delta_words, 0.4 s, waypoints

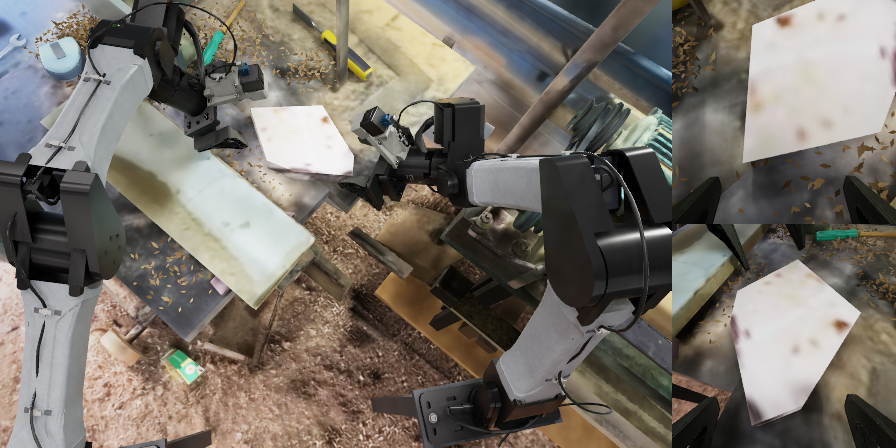R 94 691 372, -79 53 31, 38 2 92, 92. L -101 689 438, 62 78 11, 11 5 -99, 88. Camera 729, 8 93 35, 100 -9 0

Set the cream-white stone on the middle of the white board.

R left 2 down 24 away 2 tipaway 1 open 1 L right 8 down 22 near 2 tipaway 0 close 4
